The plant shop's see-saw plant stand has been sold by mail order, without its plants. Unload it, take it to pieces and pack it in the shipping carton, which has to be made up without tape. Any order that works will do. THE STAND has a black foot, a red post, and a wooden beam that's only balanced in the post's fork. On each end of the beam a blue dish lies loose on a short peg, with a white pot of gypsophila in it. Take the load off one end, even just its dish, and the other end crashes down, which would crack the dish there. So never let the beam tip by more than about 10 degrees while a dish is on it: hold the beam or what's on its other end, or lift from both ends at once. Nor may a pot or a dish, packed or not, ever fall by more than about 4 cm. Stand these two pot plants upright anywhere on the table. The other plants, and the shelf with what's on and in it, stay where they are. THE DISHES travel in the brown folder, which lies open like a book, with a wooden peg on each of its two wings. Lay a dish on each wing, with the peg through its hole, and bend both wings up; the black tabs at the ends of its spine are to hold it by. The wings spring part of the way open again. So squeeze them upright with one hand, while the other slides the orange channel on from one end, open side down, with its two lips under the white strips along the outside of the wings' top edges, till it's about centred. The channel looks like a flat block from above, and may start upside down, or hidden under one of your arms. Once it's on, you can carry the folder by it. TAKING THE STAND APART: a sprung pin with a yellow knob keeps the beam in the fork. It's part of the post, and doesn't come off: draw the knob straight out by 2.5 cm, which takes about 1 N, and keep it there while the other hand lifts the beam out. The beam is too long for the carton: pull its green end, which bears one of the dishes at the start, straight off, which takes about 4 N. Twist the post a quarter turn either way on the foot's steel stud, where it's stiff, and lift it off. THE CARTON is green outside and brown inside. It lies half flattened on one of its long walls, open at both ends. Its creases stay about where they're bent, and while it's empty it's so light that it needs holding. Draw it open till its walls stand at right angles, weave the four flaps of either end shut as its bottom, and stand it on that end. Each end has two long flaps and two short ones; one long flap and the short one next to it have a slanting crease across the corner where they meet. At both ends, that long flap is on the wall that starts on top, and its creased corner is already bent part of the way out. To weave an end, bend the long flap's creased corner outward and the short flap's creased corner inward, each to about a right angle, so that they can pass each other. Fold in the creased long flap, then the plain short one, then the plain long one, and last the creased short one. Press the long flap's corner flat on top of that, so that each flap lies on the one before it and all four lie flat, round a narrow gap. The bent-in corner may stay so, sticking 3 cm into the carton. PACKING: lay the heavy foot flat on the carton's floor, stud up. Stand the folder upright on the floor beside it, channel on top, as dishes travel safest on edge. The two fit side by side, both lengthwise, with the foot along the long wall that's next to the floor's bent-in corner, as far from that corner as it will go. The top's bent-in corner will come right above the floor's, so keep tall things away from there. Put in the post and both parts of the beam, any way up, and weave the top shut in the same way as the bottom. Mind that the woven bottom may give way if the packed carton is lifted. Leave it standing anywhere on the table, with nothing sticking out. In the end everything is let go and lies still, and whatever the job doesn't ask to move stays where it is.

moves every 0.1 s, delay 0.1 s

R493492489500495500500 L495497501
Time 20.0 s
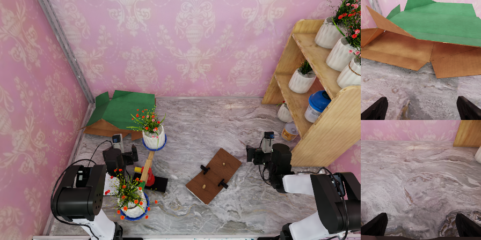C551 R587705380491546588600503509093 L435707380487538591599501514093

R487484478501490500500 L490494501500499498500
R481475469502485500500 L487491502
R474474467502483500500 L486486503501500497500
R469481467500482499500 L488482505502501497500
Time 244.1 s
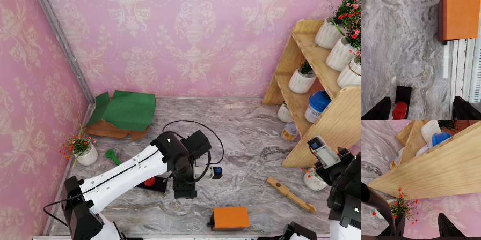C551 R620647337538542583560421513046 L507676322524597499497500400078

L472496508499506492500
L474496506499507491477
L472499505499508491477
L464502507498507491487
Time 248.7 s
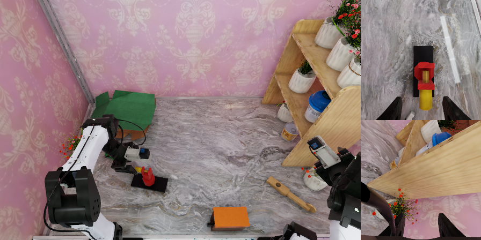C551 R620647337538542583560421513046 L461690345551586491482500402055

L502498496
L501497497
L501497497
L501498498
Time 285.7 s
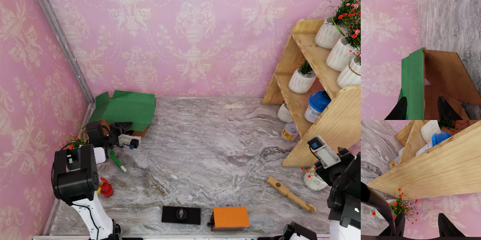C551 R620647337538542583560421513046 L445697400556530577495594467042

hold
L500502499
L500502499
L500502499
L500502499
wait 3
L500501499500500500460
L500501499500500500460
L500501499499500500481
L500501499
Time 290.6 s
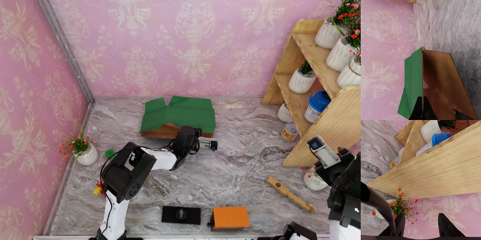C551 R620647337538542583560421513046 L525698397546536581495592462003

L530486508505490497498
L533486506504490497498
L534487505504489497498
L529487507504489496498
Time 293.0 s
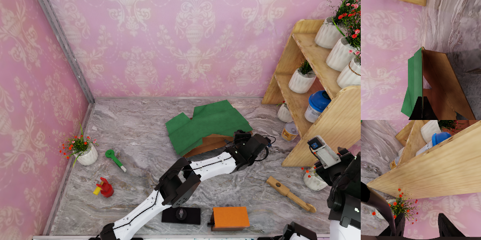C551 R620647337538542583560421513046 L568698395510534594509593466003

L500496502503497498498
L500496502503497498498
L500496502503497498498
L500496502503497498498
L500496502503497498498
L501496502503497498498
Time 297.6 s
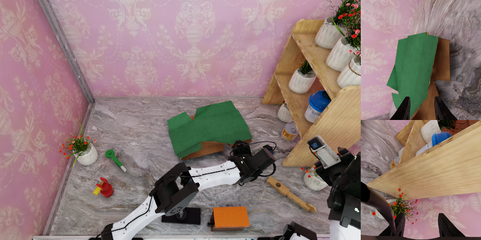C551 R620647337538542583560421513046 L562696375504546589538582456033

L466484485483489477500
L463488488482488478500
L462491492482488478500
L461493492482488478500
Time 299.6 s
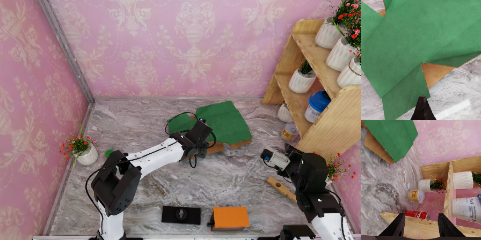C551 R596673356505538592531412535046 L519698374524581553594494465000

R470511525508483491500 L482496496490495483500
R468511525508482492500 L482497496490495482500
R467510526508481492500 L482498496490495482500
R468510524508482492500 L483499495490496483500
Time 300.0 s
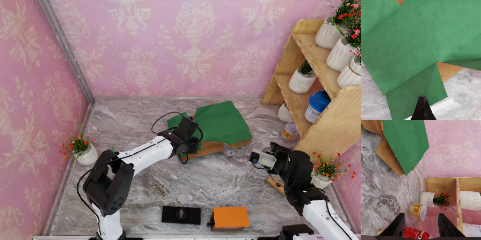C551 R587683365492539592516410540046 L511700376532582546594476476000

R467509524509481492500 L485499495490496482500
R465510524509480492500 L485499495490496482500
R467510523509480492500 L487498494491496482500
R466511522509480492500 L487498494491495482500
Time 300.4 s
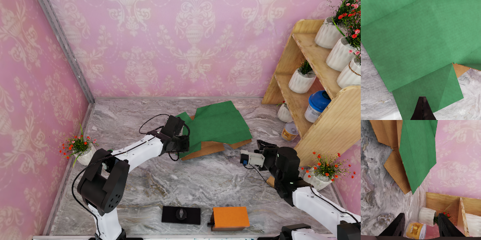C551 R579691371481540590504409541046 L505703378539582541592463486000

R464508523510479493500 L488498494491495482500
R464506524509480493500 L489498494491496482500
R473494519510485496500 L488500495490495480500
R483485512510490498500 L488502495488494479500
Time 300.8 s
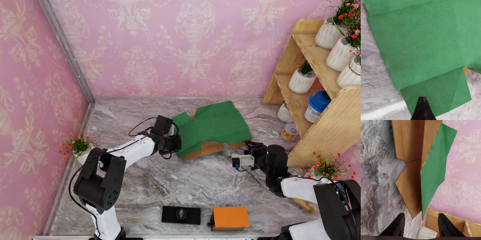C551 R571700377469541586490409540046 L499706379548580537586450497000

R490483506508494499500 L493501493490496483500
R492489504505495500500 L496504492490496483500
R493491503504496500500 L498508491490497484500
R493492503503496500500 L497512490489497484500
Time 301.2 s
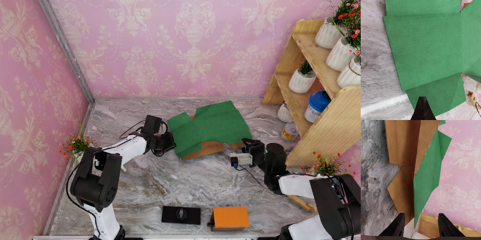C551 R569698378466537586487407535046 L495706380557574536577437508000

R494493503503497500500 L497510491490498488500
R494494502502497500500 L498508491492499489500
R495494502502497500500 L500506491492499489500
R495494502502497500500 L499508490492498489500
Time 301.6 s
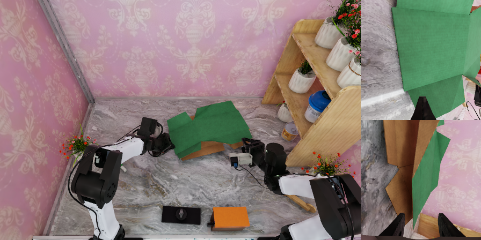C551 R569697379466537586487407534046 L494709381563570533569430516000

R494494502502497500500 L497511490491498489500
R495494502502497500500 L497511489491498489500
R495494502502497500500 L499507490493499491500
R495494502502497500500 L501504490495500493500
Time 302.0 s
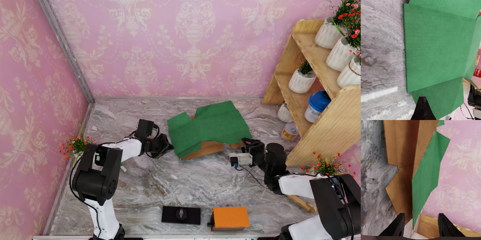C551 R569697379466537586487407534046 L492711381566567532564426523000

R495494502502497501500 L502501490496502495500
R495494502502498501500 L502501490496502496500
R496495502 L501503489496502496500
R496495502 L501503490496502497500
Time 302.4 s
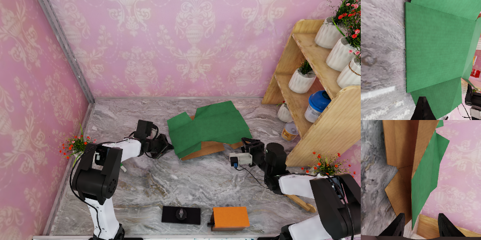C551 R568697379465536586487407534046 L492711381568566532562425524000

R496495502 L500503490496502497500
R496496502 L500503490497502497500
R497496502 L500502490497502497500
R497496502 L500502490497501497500
R497496502 L500502490497501498500
R497496502 L500503490497501498500
R497496502 L500503490497502498500
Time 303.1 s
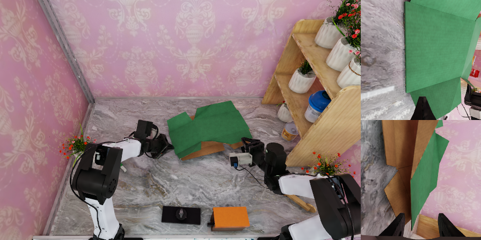C551 R568697379465536586487407533046 L493711381568565532561424524000

R497496502 L500503490497502498500
R497496502 L500503490497502498500
R497496502 L500503489497502498500
R497496502 L500503489497502498500
R497497501 L500503490497502498500
R497498501 L500502492497501498500
R497499500 L500502492497501498500
R498499500 L499502492497501498500
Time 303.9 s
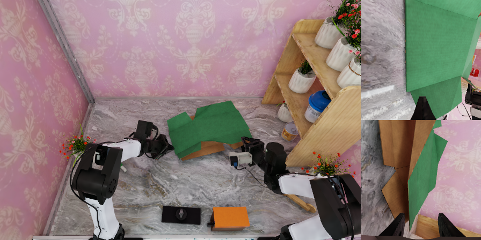C551 R568696379464535587487406533046 L493712380569565531561424524000

R498499500 L499502492497501498500
R498499500 L499502492497501498500
R498499500 L500502492497501499500
R498499500 L500502492497501499500
R498499500 L500502492
L500502493
L500502492
L500502493
L500502493
L500502493
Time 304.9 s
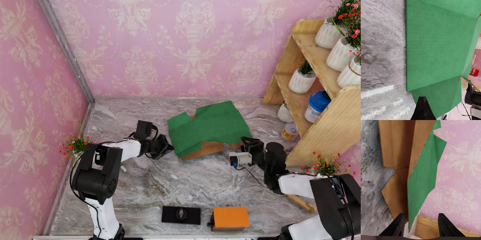C551 R567696379464535586487406532046 L493712380569565531560424525000

L500502493
L500502493
L500501493
L500500495
L500499498
L500497500
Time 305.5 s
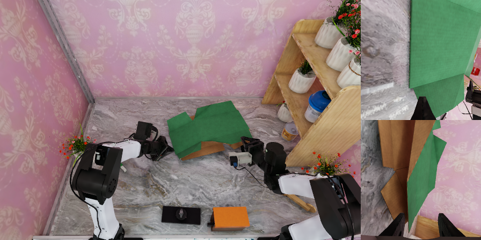C551 R567696379464535586487406532046 L493713378570566529560425526000

L500497500
L500497500
L500497500
L500497500
R495506498504504501500 L499499503501502499500
R490512497507508502500 L498500505501504499500
R490517497508511503500 L497502508501505500500
R497516500508514503500 L498502511502506500500
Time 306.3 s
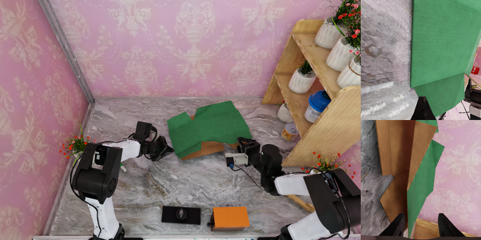C551 R563698378463532587488405530046 L492713378570566527560425527000

R504502510509513503500 L499500512503507500500
R507494516508511502500 L499500511503508500500
R507492519506508502500 L499500511503508500500
R504494521505506501500 L499501510502508500500
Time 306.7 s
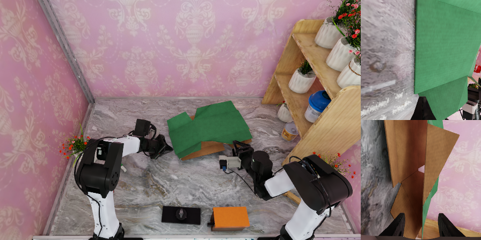C551 R560702381469527591492404525046 L491715381572566523561424523000

R504499514502504500500 L500500506502507500500
R505504511500504500500 L501499504502505500500
R505505509500503499500 L501498502502503500500
R504507510499503499500 L501497503
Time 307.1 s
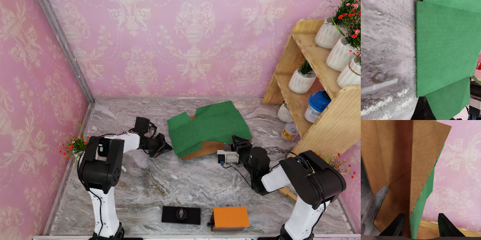C551 R559701386470524592493403523046 L490716382573566520562425521000

R505506507499503499500 L501497504
R504506506499503499500 L501497504
R504508507499503499500 L501497504
R504510508499503499500 L501497504
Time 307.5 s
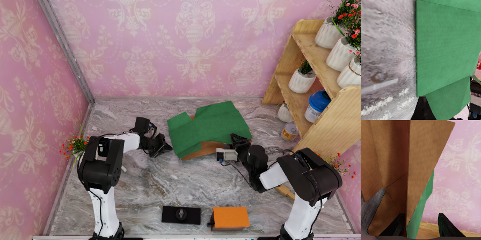C551 R558701388470523592493403522046 L490716382573566520562425520000

R506509507499503499500 L501497504
R506506504500503499500 L501497504
R506503502500503499500 L501497503
R506502501
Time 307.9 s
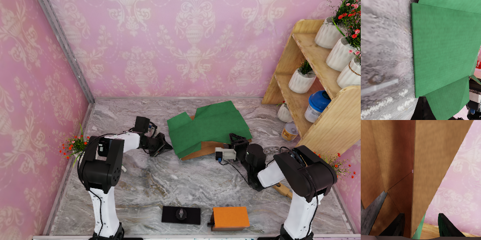C551 R557703389470524592493403523046 L491715383573565521563424519000

R507503501500503499500
R507503501500503499500
R507503501500503499500
R506503501499503499500
R506504501499503499500
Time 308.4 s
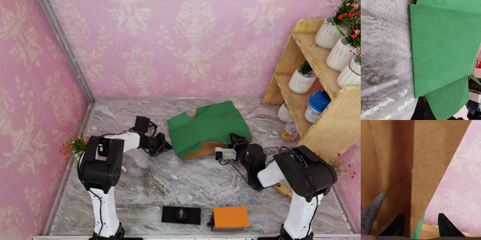C551 R558703389470524592493403523046 L491715383573565521563424518000

R506504501
R505504501
R505504501
R505504501
R505504500
R506504500
R505504500
R505504500
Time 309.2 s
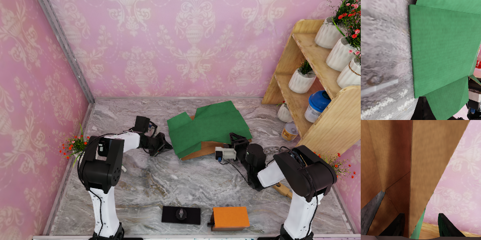C551 R558703390471523593493403522046 L491715383573565521563424518000

R504504500
R505504500
R505504500
R504504500
R504504500
R504504500
R504504500
R504504500
R504504500
R503504499
R503504499
R502504499
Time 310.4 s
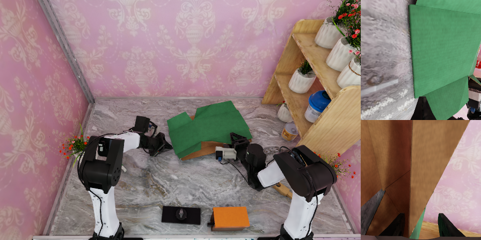C551 R559703390472524593493403523046 L491715383573565521563424518000

R502504499
R502504499
R502503499
R502503499
R501503499
R501503499
R501503499499500500460
R501503499499500500460
R501503499499500500475
R501502499
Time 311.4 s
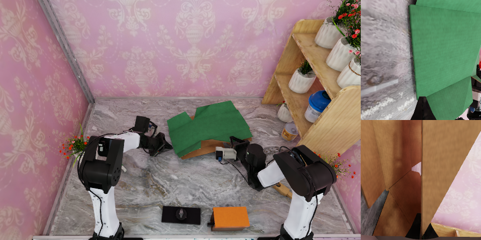C551 R559703390472524593493403523003 L491715383573565521563424518000

R501502499
R501502499
R501502499
R501502499
R500502499
R500502499
R500502499
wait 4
L503502501
L505503502
L508504503
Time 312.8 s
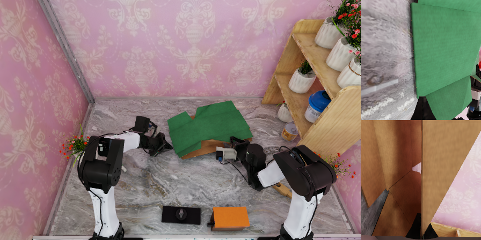C551 R559704390472524593493403523003 L491716383573565520563424519000

L509504505
L511503505
L511503506
R498497499 L508502506501498500500
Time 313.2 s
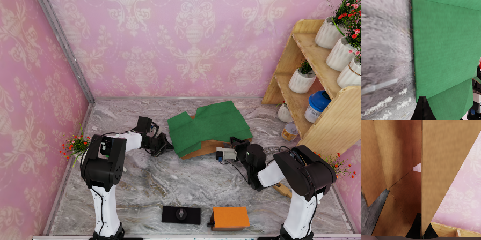C551 R559704390472525593493403524003 L493717383573565520562424519000

R496495499 L506502506
R490491497 L502501505
R486486496 L500502503
R483479495 L499502502
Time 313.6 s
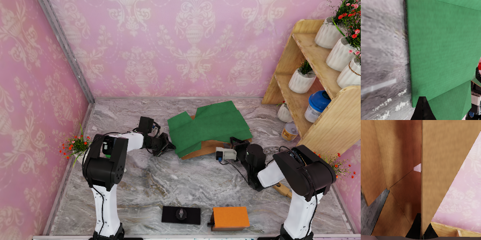C551 R559704389474526593493403525003 L494717384574564520561423520000

R481472496 L499502501502498502500
R482468499503498501498 L499502499501497502500
R483465501504498501498 L499503498501496502500
R481460503505496502498 L500503495501495502500
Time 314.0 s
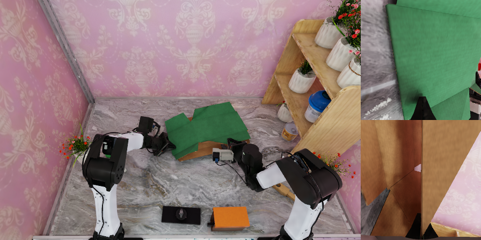C551 R556703387475530592490405529003 L495717385574564521560423520000

R477455503506494503498 L502502493501495502500
R473450503507492504498 L504501491501494503500
R469449502508491505498 L505501489500494503500
R466451500508490505498 L507502488499493503500
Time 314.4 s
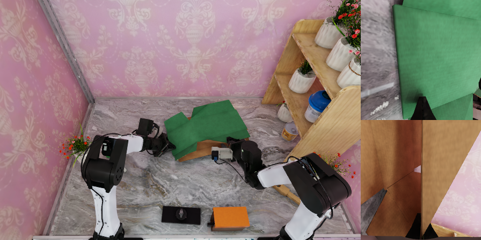C551 R553698387474532591488405530003 L494717385573563527559422522000

R463453498508489505498 L509503486499493502500
R461456495507487505498 L512504484498494502500
R458459492507486505498 L515505483498494502500
R457465489506486505498 L516506482497496501500
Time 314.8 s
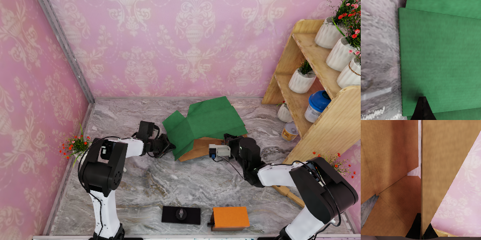C551 R549692387471530591489405528003 L495716384570563534558423525000

R457470488505486504498 L516507482497497501500
R459476487504486504498 L515508482496499501500
R462480487503486503498 L515509482496500501500
R463483487502487503498 L515510481496502501500
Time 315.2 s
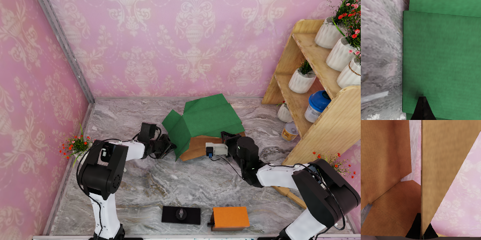C551 R546688386470527591490404525003 L496715384568563538557422528000

R462485486502486502498 L514511480496502501500
R461486485502486502498 L514511480496503501500
R462488484501486501498 L514511480496503502500
R462490483501486501498 L514512479495503502500
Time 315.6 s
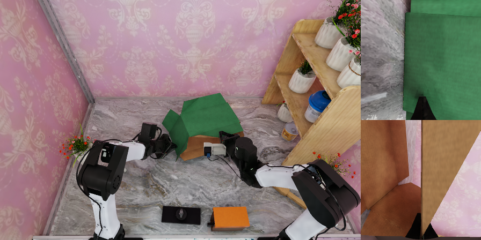C551 R543687386469525592491403524003 L496714385568562539556422528000

R464491484501486500498 L513512479495503502500
R467494485500487500498 L512512479495503502500
R471496487499487499498 L511511481496504501500
R474497488498488499498 L510510483496503501500
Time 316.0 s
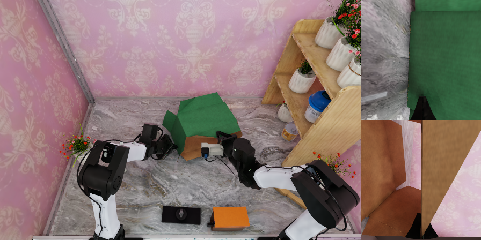C551 R540685384467523592492403521003 L497715384567563539556423529000

R476498489498488499498 L510508484497503501500
R477499489498489499498 L509508485497503501500
R477498489498489499498 L509508485497503501500
R477498489498489499498 L509508485497503501500
R477498489498489499498 L509507485497503500500
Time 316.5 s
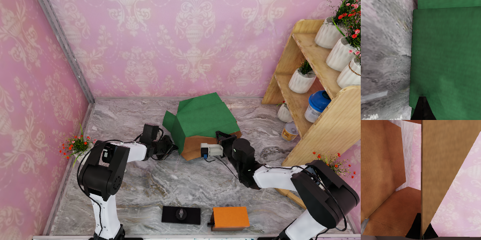C551 R540685384466522591492403521003 L497716383567564538557423530000

R477499489498489499498 L509507486497503500500
R478499489498489499498 L507505489498503500500
R479500490498490499498 L505502493
R480500490497490499498 L504502494
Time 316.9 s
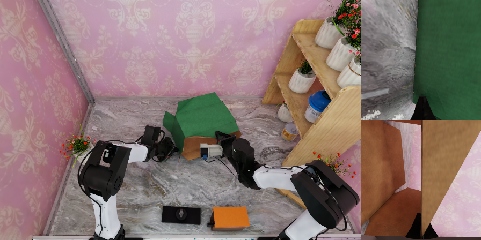C551 R539685384465522591492402520003 L498717381567565536558424530000

R480500490497490499498 L504502494
R480500490497490499498 L504502494
R480500490497490499498 L504502494
R480500490497490499498 L505501494
R482500490498490499498 L504501495
R486501492498492499498 L504501496
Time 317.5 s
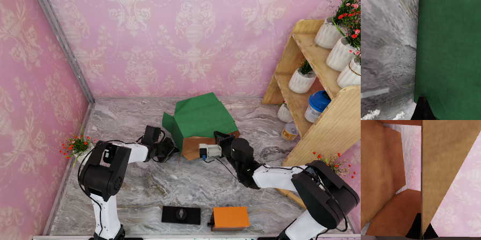C551 R537684383463523590491403521003 L499717380567566535558425531000

R492502494499495499498 L502500498
R495502496499496499498
R496502497499497499498
R497502497
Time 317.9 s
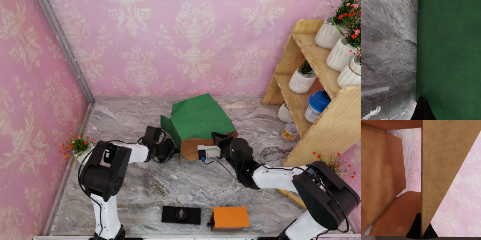C551 R534684382459523588490403521003 L499718379567566533558425531000

R497502498
R498502498
R498502498 L501498501
R499502498 L501498502
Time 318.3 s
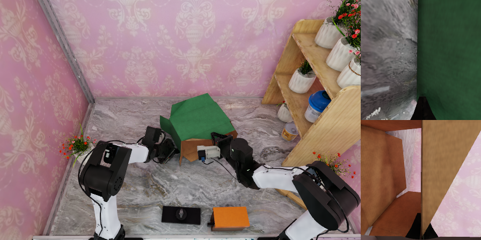C551 R534684382458524588490403521003 L499718379567566533558425531000

R499502498 L501498502
R499502498 L501498502
R499502498 L491490497
R499502498 L481481492
R499502498 L473473489
R502502500 L469465490503500500500
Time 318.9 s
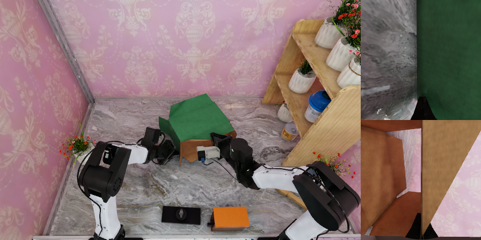C551 R533684381456524587489403521003 L498717377568566532558425530000

R505502502 L470459492508504503500
R505502502 L473459489511508505500
R505502503 L478459490514512507500
R505502502 L483458494516514508500
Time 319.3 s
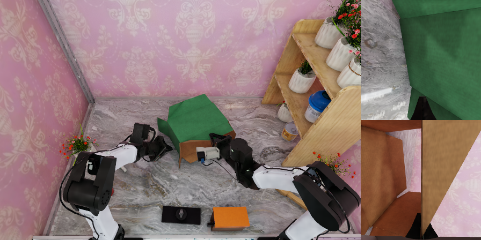C551 R532684381455524586489403521003 L490704375569563537561423518000

R505502503 L488457500518515508500
R505502503 L492455505520515508500
R505502502 L496455508521515508500
R505502503 L498455510521515508500
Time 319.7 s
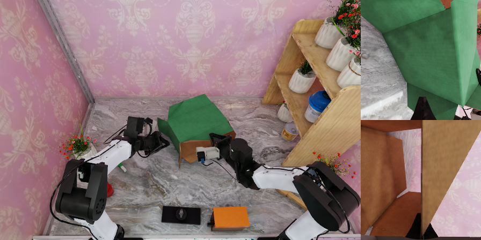C551 R532684381455524586489403521003 L488694377570561537566425498000

R505502503 L501457513521515508500
R505502503 L504458515521515508500
R505502503 L508464516521515508500
R505502503 L510471518520515508500
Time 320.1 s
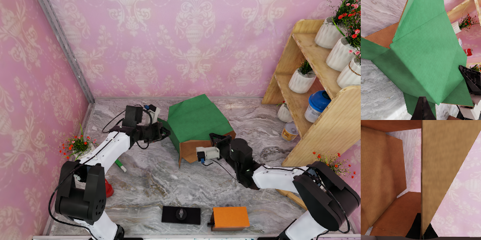C551 R532684381455524586489403521003 L490681382572556540568433471000

R505502503 L515479519518515509500
R505502502 L517482519518515509500
R505502502 L519482521519515509500
R505502502 L520483522520514509500
